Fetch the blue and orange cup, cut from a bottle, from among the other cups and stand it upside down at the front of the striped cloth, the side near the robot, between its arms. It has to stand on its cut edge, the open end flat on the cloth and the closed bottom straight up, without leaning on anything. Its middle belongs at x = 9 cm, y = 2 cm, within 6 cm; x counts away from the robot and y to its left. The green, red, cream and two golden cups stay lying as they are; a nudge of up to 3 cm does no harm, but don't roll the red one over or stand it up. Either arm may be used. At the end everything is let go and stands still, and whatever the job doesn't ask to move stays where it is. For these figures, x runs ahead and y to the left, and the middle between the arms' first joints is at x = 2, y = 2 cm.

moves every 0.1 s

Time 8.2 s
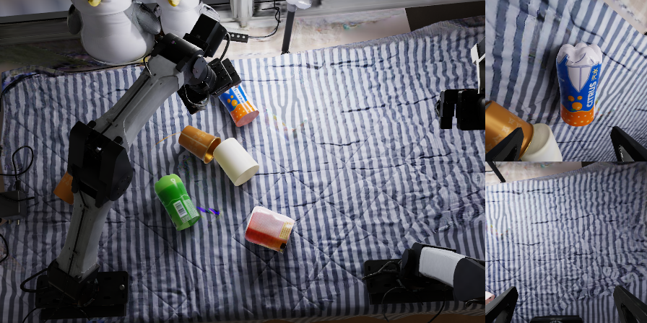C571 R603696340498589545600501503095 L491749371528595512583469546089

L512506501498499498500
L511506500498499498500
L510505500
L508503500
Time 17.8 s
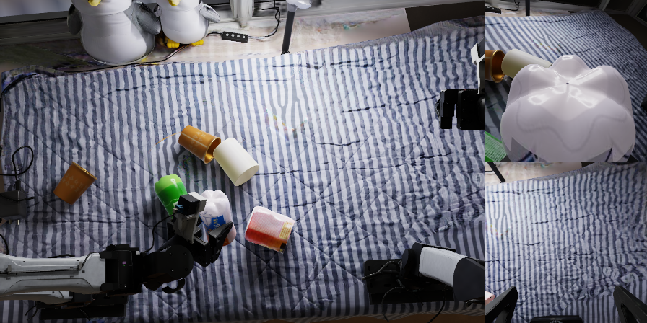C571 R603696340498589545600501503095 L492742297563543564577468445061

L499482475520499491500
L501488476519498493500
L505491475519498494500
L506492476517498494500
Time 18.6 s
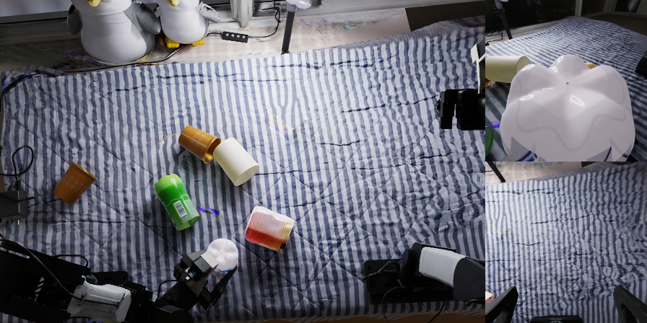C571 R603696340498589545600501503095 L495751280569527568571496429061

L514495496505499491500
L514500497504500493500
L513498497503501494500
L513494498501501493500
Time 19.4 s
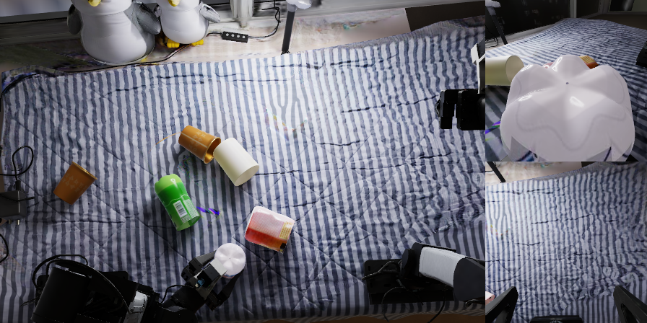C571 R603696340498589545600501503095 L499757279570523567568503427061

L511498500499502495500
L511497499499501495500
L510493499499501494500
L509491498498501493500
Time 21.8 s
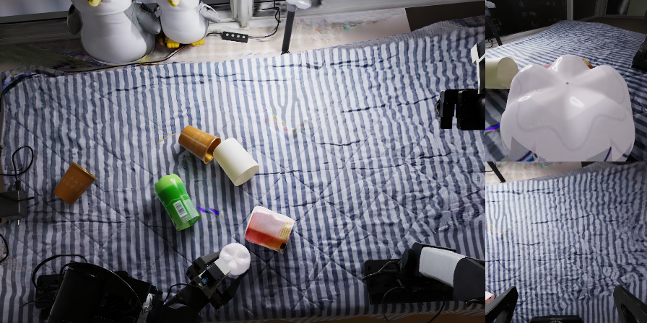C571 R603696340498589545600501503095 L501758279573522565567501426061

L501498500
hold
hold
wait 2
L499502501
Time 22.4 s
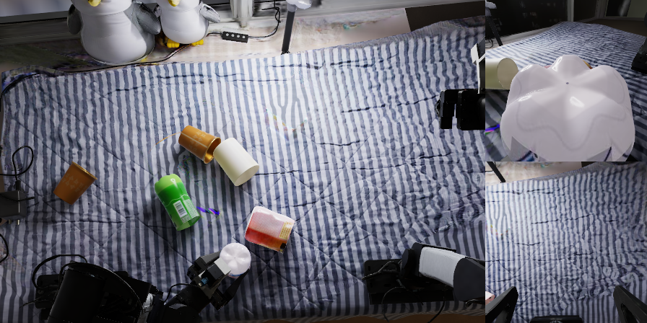C571 R603696340498589545600501503095 L502757279572521566567500426061

L499506500
L499507500
L499510500
L500509500
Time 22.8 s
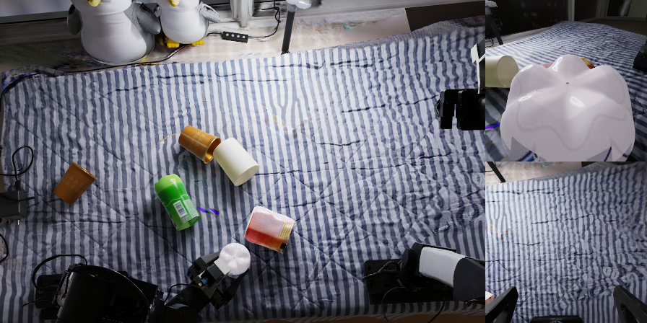C571 R603696340498589545600501503095 L502759279572521566567500426061

L500508500
L500508500
L500508500
L500508500
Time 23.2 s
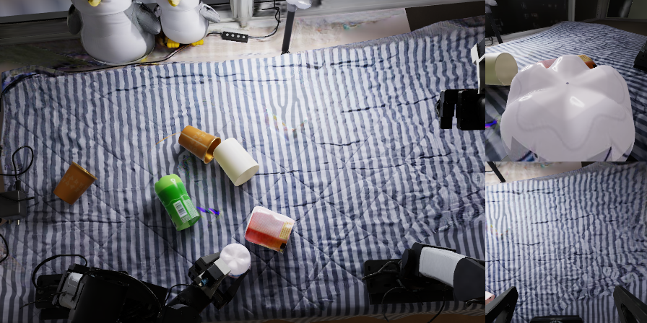C571 R603696340498589545600501503095 L502760279572520566568499427061

L499511500
L498513499
L498514499501502503500
L500500500500500500500
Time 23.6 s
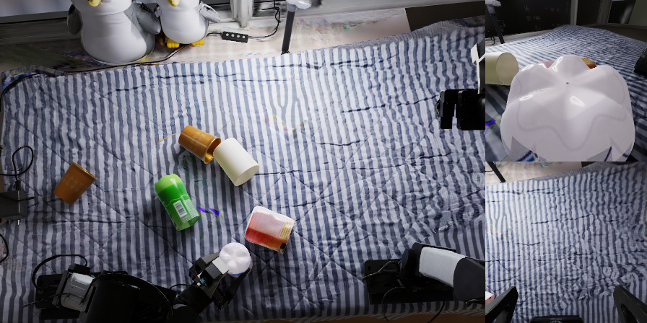C571 R603696340498589545600501503095 L502760280572517568569496428061

L500500500500500500500
hold
hold
hold
L499502499
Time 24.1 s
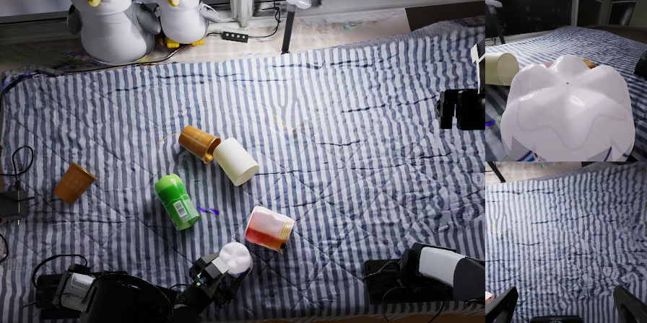C571 R603696340498589545600501503094 L502760280572516568569495428061

L499502499500501502535
L499502500500501502535
L499502500500501501520
hold
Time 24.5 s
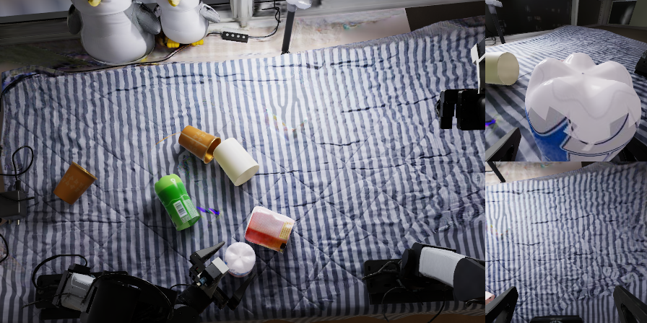C571 R603696340498589545600501503094 L502760280571517568569496428094

hold
hold
L494496494
L489492489
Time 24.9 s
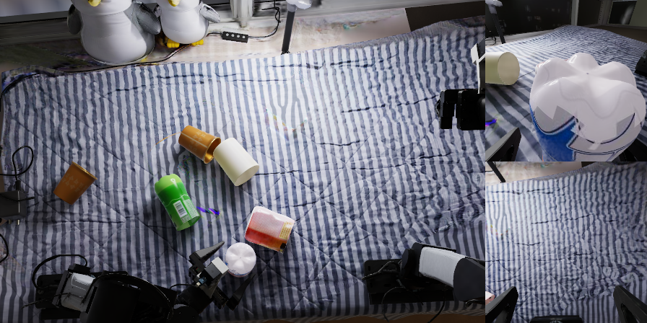C571 R603696340498589545600501503094 L501760279572517568569495428094

L478476482
L470463476
L470460482501497502500
L474469492503495506500
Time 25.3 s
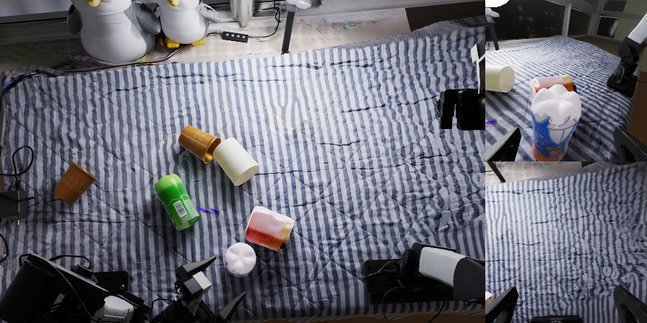C571 R603696340498589545600501503094 L497745270577513563564485425094

L480495503507494512500
L486510506509495513500
L491515505508497511500
L494510503505498507500
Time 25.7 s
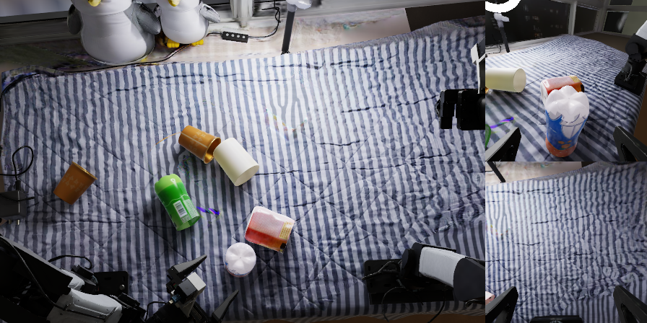C571 R603696340498589545600501503094 L493743270573516566568491427094

L496506502504499505500
L497504502503499504500
L497503501503499503500
L497503501503499503500
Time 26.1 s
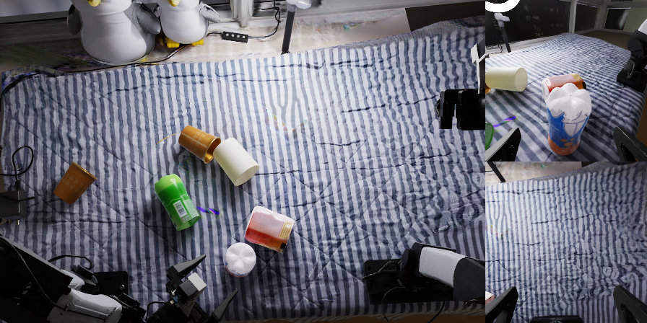C571 R603696340498589545600501503094 L493744271572517567568493427094

L498502501502499502500
L498502501502499502500
L498502501502499502500
L498502501502499502500
L498502501502499502500
L498501501502499502500
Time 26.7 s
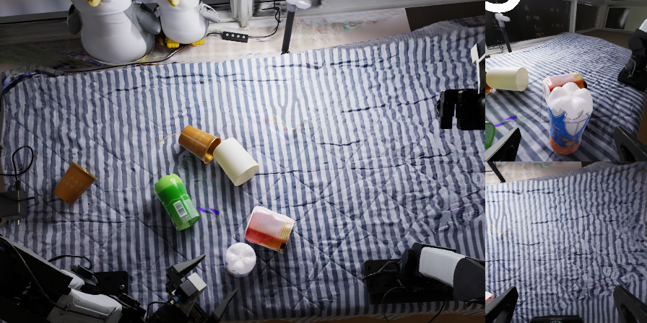C571 R603696340498589545600501503094 L492744271572517567569495428094

hold
hold
hold
hold
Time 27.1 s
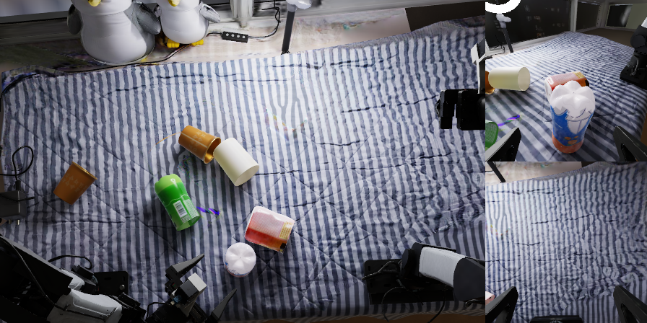C571 R603696340498589545600501503094 L492745271572517568569497428094

hold
hold
L501498499
hold
hold
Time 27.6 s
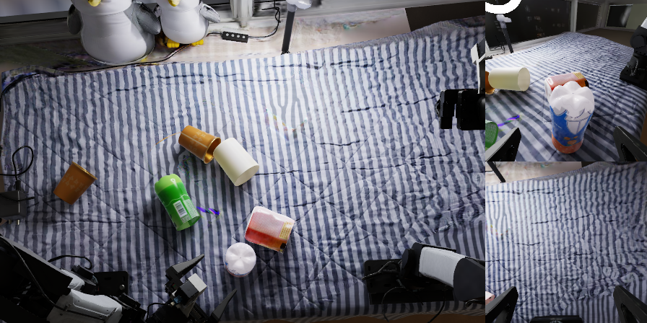C571 R603696340498589545600501503094 L492744271571517568569497428094

hold
hold
hold
hold
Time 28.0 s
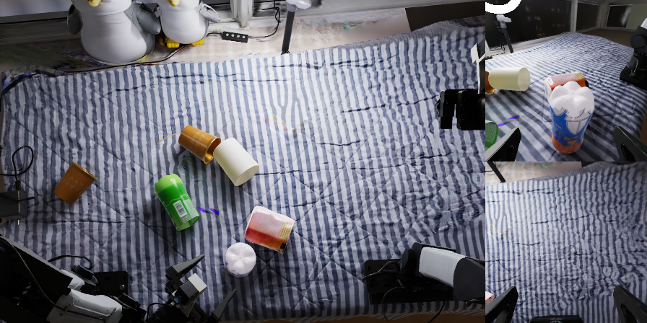C571 R603696340498589545600501503094 L492744271571517568569497428094

hold
hold
hold
hold
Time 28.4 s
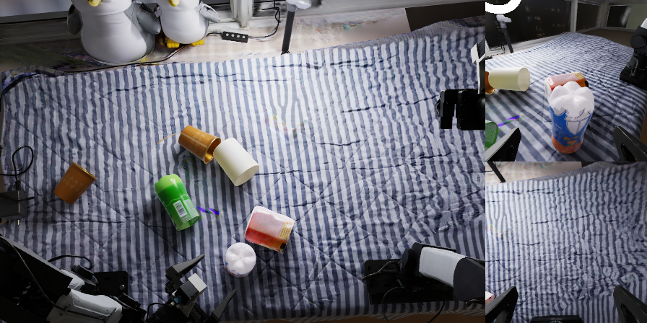C571 R603696340498589545600501503094 L492744271571517568569497428094

hold
hold
hold
hold
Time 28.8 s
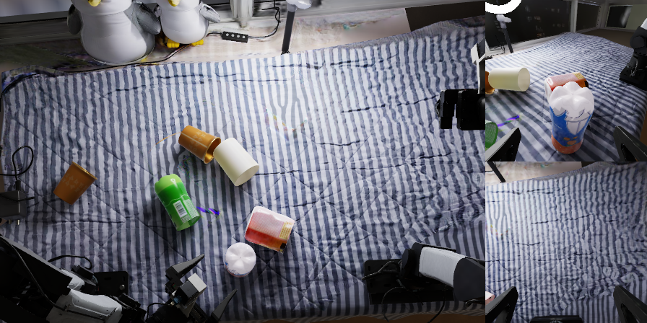C571 R603696340498589545600501503094 L492744271571517568569496428094

done
